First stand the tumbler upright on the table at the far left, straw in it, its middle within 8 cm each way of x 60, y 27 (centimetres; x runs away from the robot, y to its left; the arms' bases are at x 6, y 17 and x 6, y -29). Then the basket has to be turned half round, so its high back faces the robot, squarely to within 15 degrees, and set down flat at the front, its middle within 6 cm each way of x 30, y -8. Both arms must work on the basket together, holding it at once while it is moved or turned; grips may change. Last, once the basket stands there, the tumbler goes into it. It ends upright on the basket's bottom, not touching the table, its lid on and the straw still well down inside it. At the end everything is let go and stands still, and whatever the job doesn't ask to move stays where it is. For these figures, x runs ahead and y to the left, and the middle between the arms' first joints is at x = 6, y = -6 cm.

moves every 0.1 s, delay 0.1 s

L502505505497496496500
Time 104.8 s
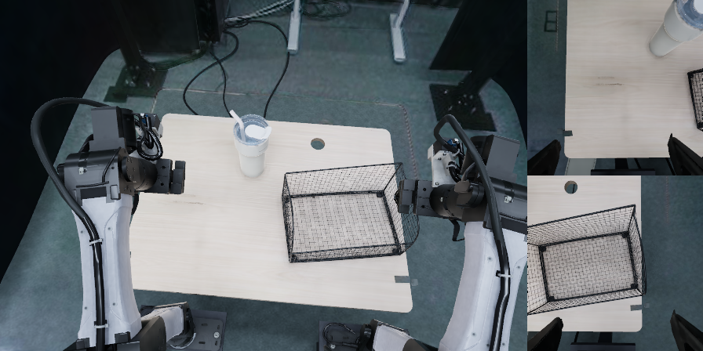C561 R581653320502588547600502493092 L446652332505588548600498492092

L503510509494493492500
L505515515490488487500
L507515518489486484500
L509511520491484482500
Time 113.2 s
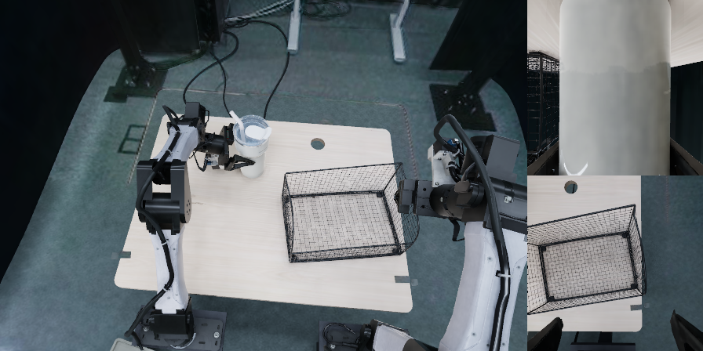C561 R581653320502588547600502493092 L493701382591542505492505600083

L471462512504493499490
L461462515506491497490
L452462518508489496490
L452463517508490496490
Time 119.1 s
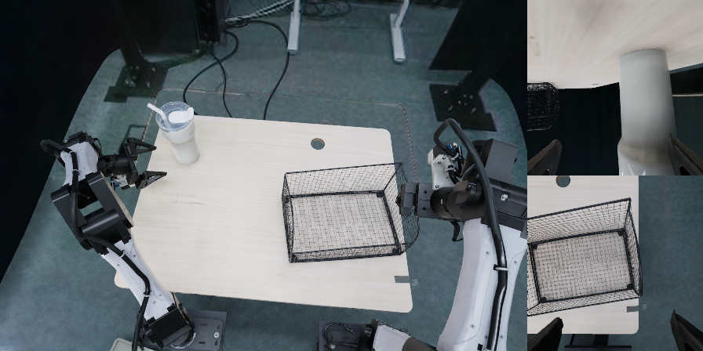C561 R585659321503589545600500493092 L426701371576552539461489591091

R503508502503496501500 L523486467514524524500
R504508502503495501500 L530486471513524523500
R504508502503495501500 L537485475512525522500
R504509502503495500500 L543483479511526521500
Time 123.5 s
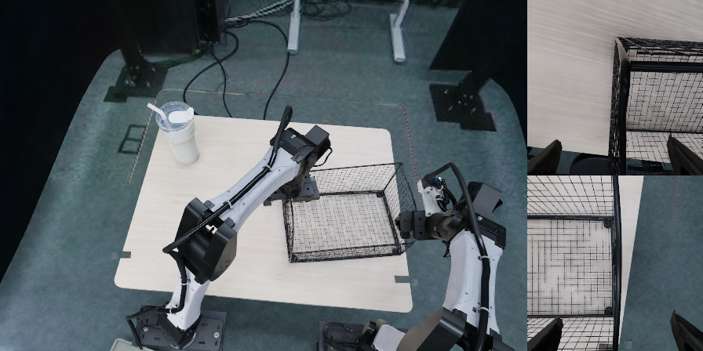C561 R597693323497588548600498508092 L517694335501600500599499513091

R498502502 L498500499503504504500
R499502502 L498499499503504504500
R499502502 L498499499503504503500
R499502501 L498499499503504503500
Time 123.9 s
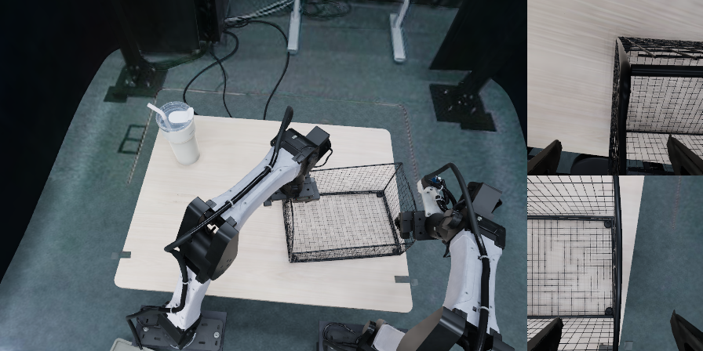C561 R597694324497587549600499509092 L517695335500600501599500512091

L498499499502504503500
L499497501502503501500
L499497501
L499497501
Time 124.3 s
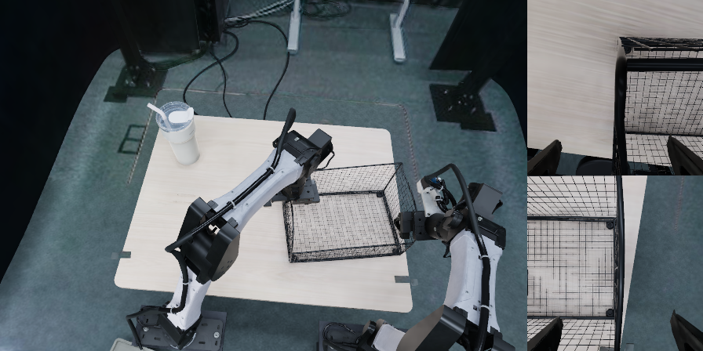C561 R596694324495587549600500510092 L517695335497600502600502509091

L500497500
L500497500
L500497500
L500497500
L500497500
L500497500
L500497500
L500497500
L500498500
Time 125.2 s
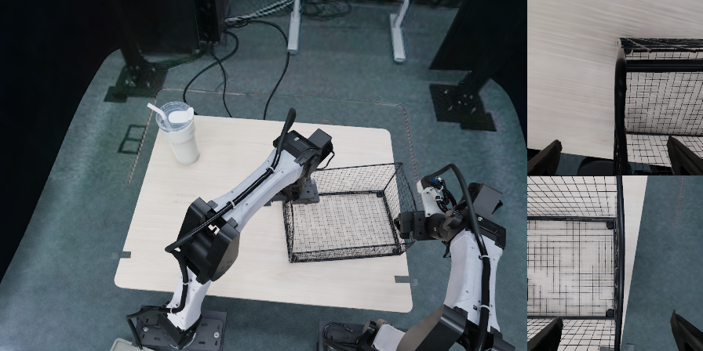C561 R596694324495587549600500510092 L517695335497600502600502509091

hold
hold
hold
hold
R500500500500500500460 L500500500500499500460
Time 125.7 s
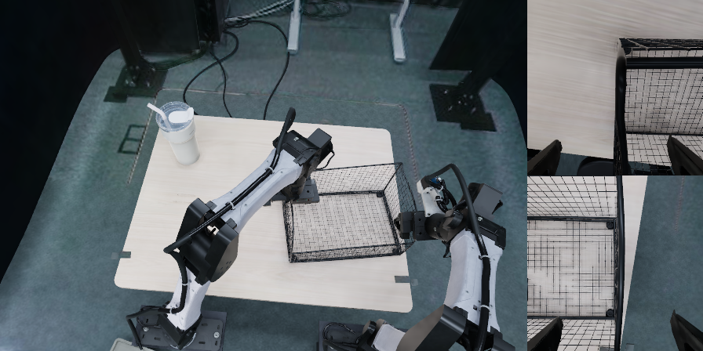C561 R596694324495587549600500510092 L517695335498600503600502509091

R500500500500500500460 L500500500500499500460
R500500500500500500460 L500500500500499500460
R500500500500500500460 L500500500500499500460
R500500500500500500460 L500500500500499500460
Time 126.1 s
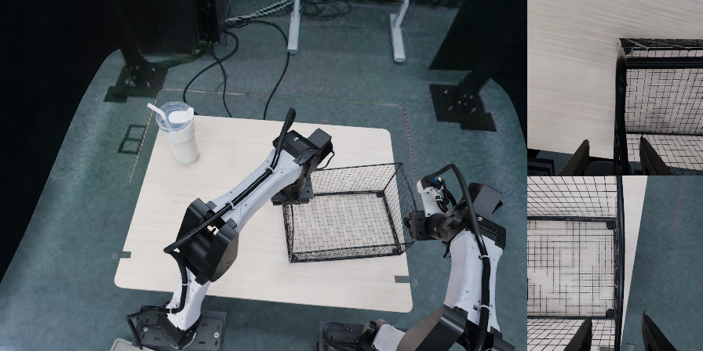C561 R596694324495587549600500510022 L517695335498600503600502509023

R500500500500500500479 L500500500500499500478
L498500500500499501493
L498500500500499501493
L499500500500499501493
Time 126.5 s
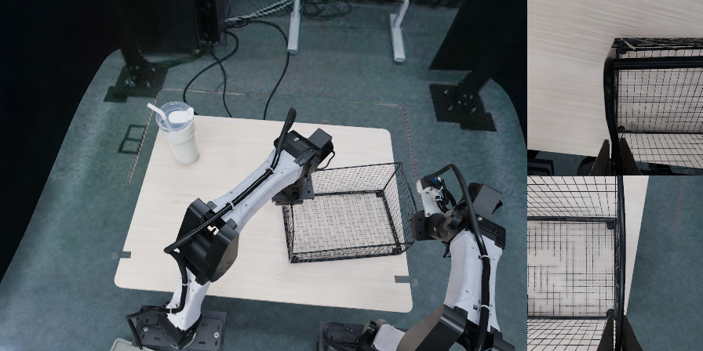C561 R596694324495587549599500510005 L517695335499600502600501508008

R499492501 L497492498500498501493
R497485502500499500496 L495485497500497501493
R486482510500493500496 L484482489501491501493
R477479521501487499496 L475482482502485500493
R480481521503488499496 L478485487503486500493
R476483525504487499496 L476488486504485499493
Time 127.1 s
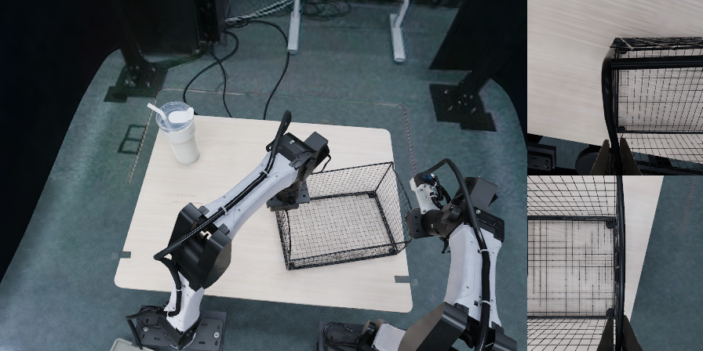C561 R591693326488589545598503520005 L511691328496600499598504518008

R472484527505485499496 L474491484504483499493
R470485528504484499496 L473491482503482499493
R468484528505484499496 L474491483504482499493
R467483529505484499496 L475492483504482498493
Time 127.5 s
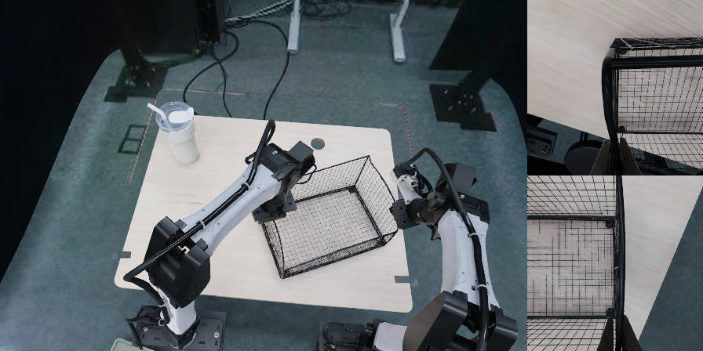C561 R582693332481588543593503536005 L503691321495600499594505534008

R467484528505484499496 L476493484504482499493
R466485528505484499496 L477493485504482499493
R464485528504484499496 L479494485504482499493
R464485527504484499496 L479494485503482499493
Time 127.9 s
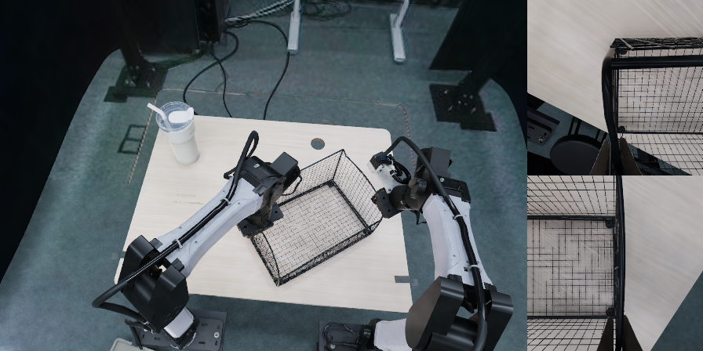C561 R570692340473588539585503553005 L495690314495600499586505551008

R462486527504484499496 L480494485503482499493
R461487525504484500496 L481494486503483499493
R460488524504484500496 L480494485503482499493
R472488518504489500496 L486494491503487499493
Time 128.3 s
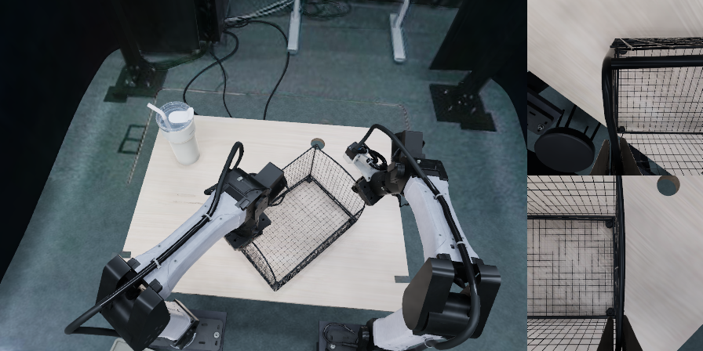C561 R558692347466588534574502568005 L489690308495600499575504566008

R471488517503489500496 L488494492503487499493
R467488519503487500496 L488495490503486500493
R460489522503485500496 L485495488503484500493
R469490517503489501496 L487495492503487500493
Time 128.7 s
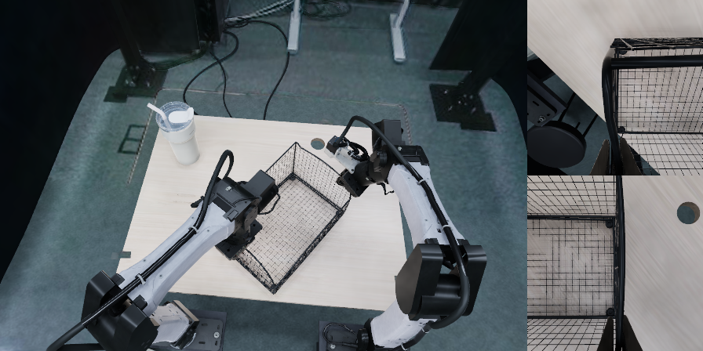C561 R547691353462588529563502577005 L485690304495600499565504576008

R468490515503489501496 L488495493503488500493
R464489516503488500496 L488495493503487500493
R458490518503486501496 L486495491503485500493
R468491514503489501496 L489495494503488500493
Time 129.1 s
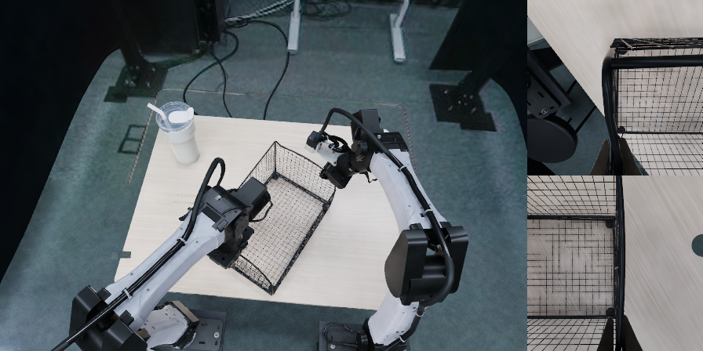C561 R536691357458588523552502585005 L481690300496600498554504584008

R467492513503489501496 L490496494503488500493
R464490514503488501496 L490496494503487500493
R457491516503486501496 L488496493503485500493
R467492513503490501496 L490496496503488500493
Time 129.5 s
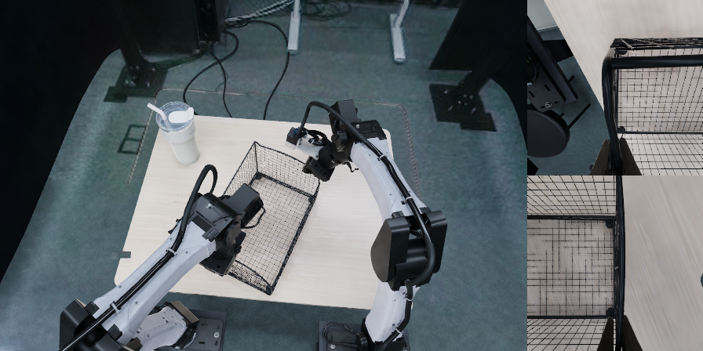C561 R525691361455588518540502592005 L478689297496600498542503591008

R469494511502490501496 L491497497502489501493
R471495510502491501496 L493498498503490500493
R471495510503491501496 L492499498503490501493
R474496508502492502496 L492499498503491501493
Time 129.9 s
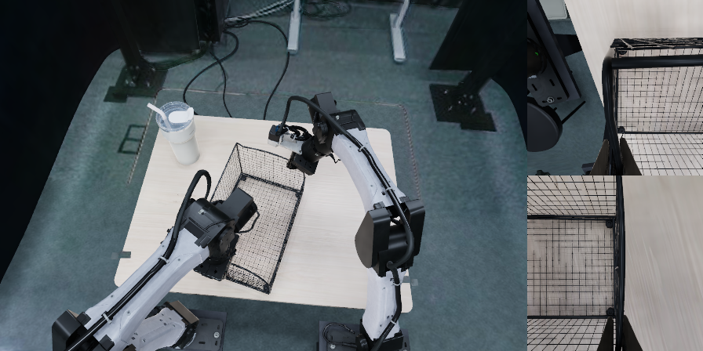C561 R516692363454588512530502595005 L475690294496600498532504595008

R479495508502494502496 L494498501503493501493
R484497507502496501496 L495501502503495501493
R489499506502497501496 L495504503502496501493
R492500506502498501496 L495506503502497501493
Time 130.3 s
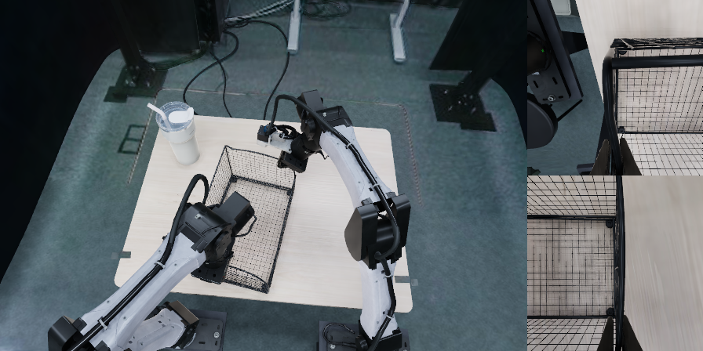C561 R510693364453588509524503597005 L474691293496600497526504596008

R494500506503499501496 L496507504502498501493
R494498506503499502496 L496507504503498502493
R493500505502499502496 L495507503502498502493
R494502503 L496507501501498502493
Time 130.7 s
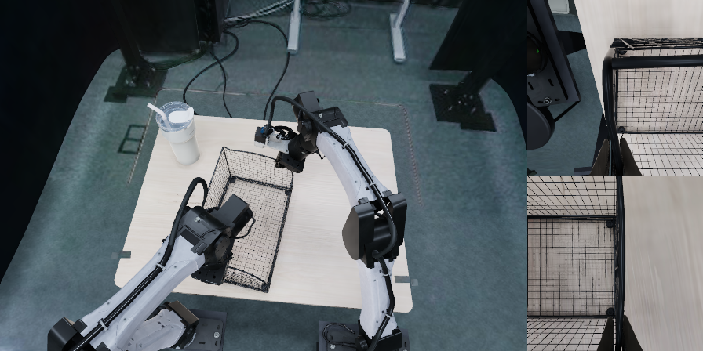C561 R509694365453588510523501597005 L474693294496600499525502597008

R495501503 L496504501
R496501502 L496503501
R496501501 L497502501
R496501501 L497502501
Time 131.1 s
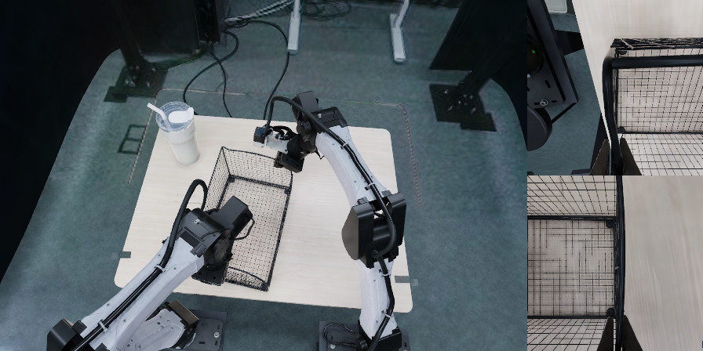C561 R509694365453588511523500597005 L474694294496600500525501597008

R496501501 L496502501
R497501501 L497502501
R497501501 L497501501
R498501500 L497501501
R498501500 L498501501
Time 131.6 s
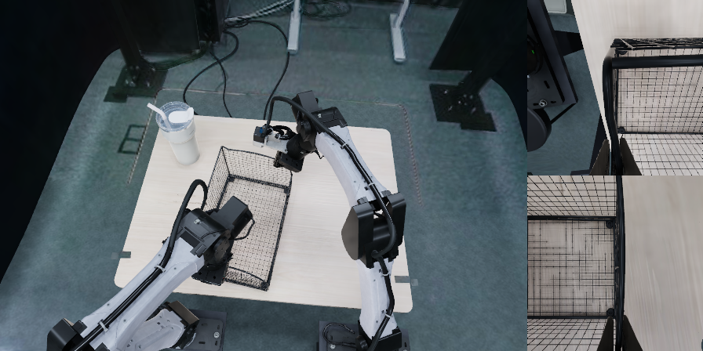C561 R509694366452587511522500597005 L474694294496600500525501597008

R498501500 L498501500
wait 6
R499501500499500500540 L499500500500499501540
R500501500499500500540 L499500500500499500540
R501498500501499499540 L501500500499501499540
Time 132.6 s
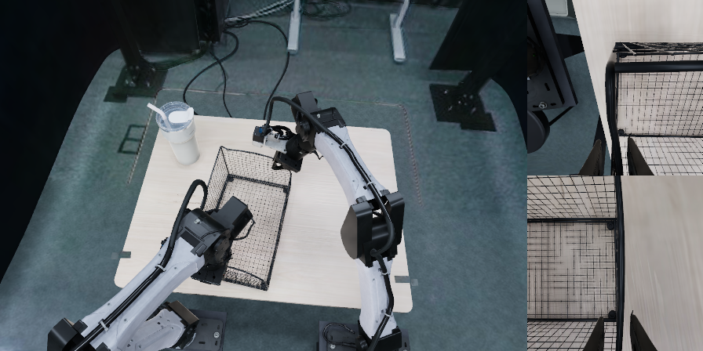C561 R508697366451587508523504597043 L472695295493600501522500598045

R502490501504499499540 L504500498498502497540
R503488501504499499539 L505500498498503497539
R503488501504499499520 L505500498498503497519
R502489501504499499505 L505500498498503497500
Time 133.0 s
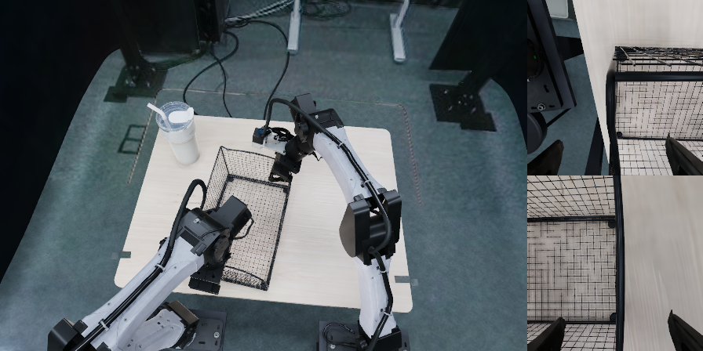C561 R508697366451587508524505597091 L472695295493600501521501598091

R502490501504499499500 L504500498499502498500
R502491500504499499500 L503499499
R502492500503499499500
R501483500505499501500 L501488501503501497500
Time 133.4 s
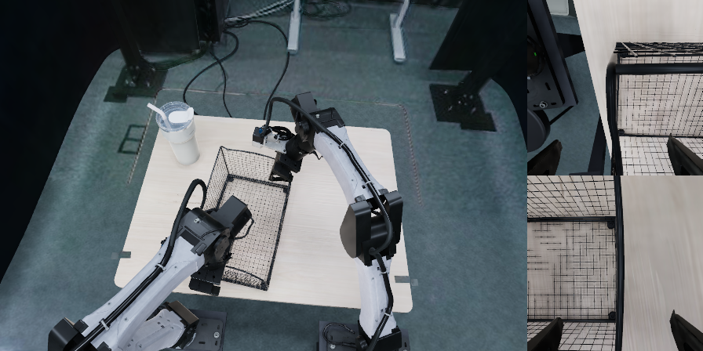C561 R508694366451587510523501597091 L473695294495600499523502597091

R501476500507500502500 L501477501506501496500
R501472496506506501500 L501465508509505495500
R502473492503512500500 L501459516511510494500
R503491484495519498500 L499467525509517496500
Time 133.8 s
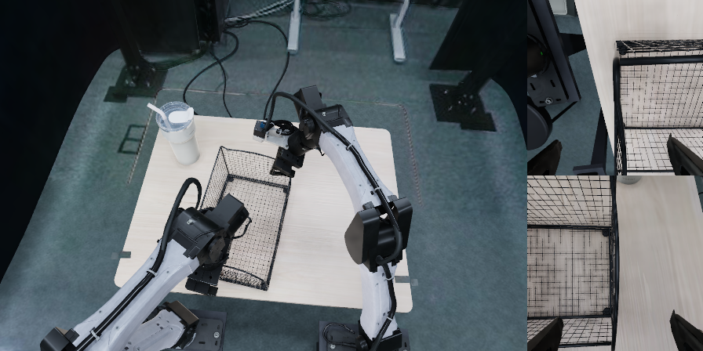C561 R509683366450584520526492596091 L473687295498600504526497596091

R504508480489523496500 L496476529506522499500
R502521474485525495500 L495482534504526502500
R502523471485526494500 L494485536503528503500
R503521469486527494500 L493486539503529502500
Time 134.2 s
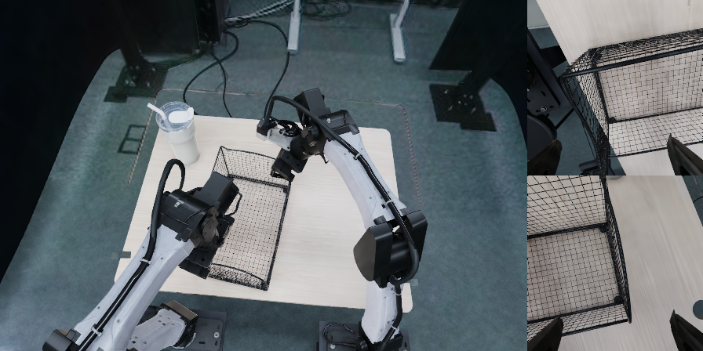C561 R511683359458588523546499589091 L471682305500600507545494589091

R504517469487528495500 L492487541504530502500
R504518468488528495500 L492488543504531502500
R505520468488528495500 L493489545505531502500
R504521466487528494500 L493490547505530502500
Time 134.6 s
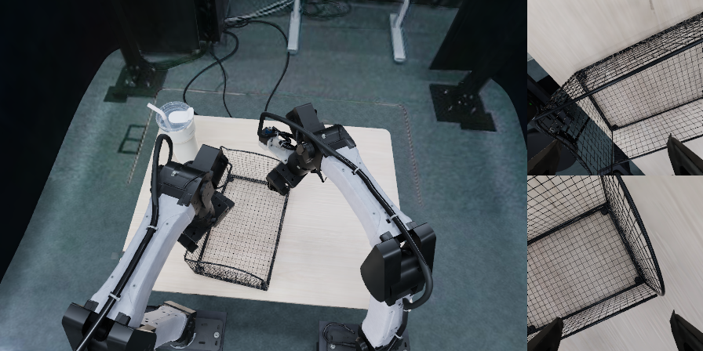C561 R512685349468592523567505574091 L469680317500600506567496574091

R504521466487529494500 L493491547505530502500
R503521465488529494500 L495493548506530502500
R503521463487529494500 L496494548506529502500
R502520463487529494500 L498495547506529503500
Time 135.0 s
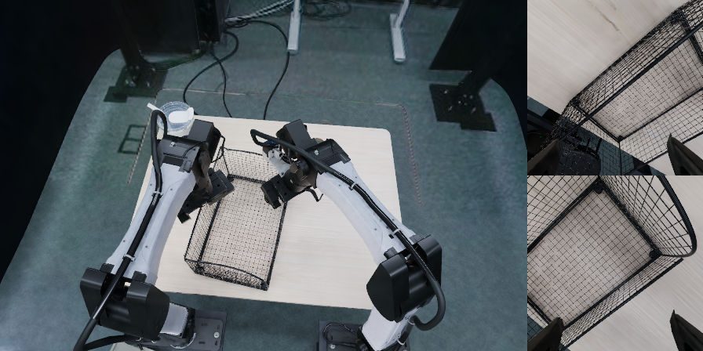C561 R512687338477595520583509555091 L467679331500600507585496553091

R501520463488529493500 L498495546506529503500
R500520463489529493500 L500496546506528503500
R499520464489530493500 L500497546506528503500
R499519465489530493500 L501499545506527503500
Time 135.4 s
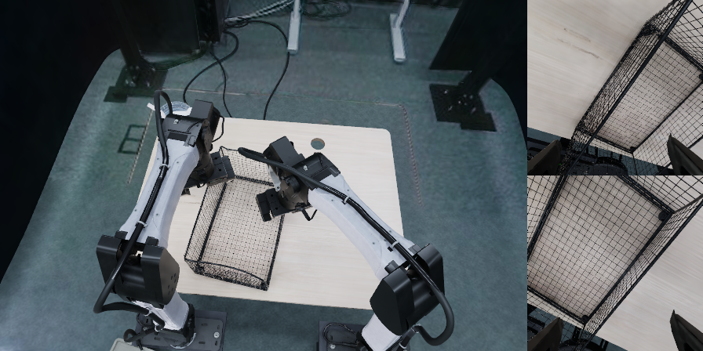C561 R510689327485598515595510531091 L467680344500600509596497527091

R499519465489530492500 L501500544505527503500
R499520466490530492500 L501500541505527503500
R499520468490530492500 L501500539505527503500
R501523471490530492500 L501505533504527503500
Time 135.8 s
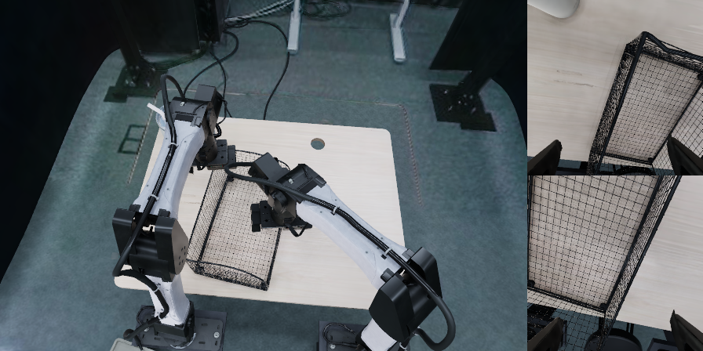C561 R508692317493599508600507505091 L468682356501599512600499501091

R501526474491530492500 L501509529502527503500
R502532481492522492500 L500514520500519502500
R503534487494515493500 L500514514499512501500
R505535491495508494500 L500512510499506501500
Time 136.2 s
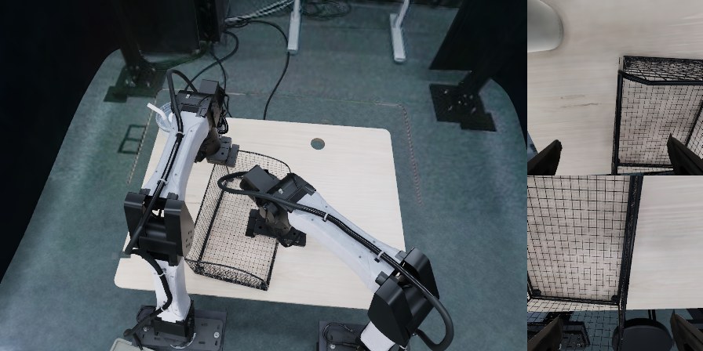C561 R507695312496600504598504482091 L468688361500600508598501479091

R503534493496505494500 L500510509
R504531492496503494500 L500509508500501500500
R503529493496502494500 L500508506
R503529492496501494500 L500511505498500500500
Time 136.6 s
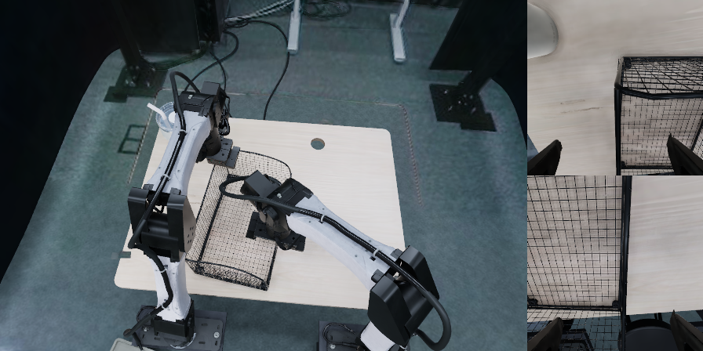C561 R507700312496600504597504478091 L468690362500600507597501476091

R503529493496501494500 L500511504
R504530492496501494500 L500512504498499500500
R504528492496501494500 L500509504
R504525492495500494500 L499507504
